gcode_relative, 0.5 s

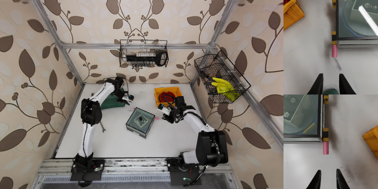R 297 -206 106, 29 48 -83, 88 -47 3, 28. L 423 59 112, -11 -56 -82, -88 44 -18, 28. Camera -121 -35 885, 63 -1 -78, -1 -100 0

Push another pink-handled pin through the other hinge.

T1 G91 G1 X0.4 Y-1.0 Z0.3 A0.2 B-0.1 C-0.6 S28.3
T2 G91 G1 X1.1 Y1.6 Z0.3 A-0.2 B0.0 C0.3 S28.4
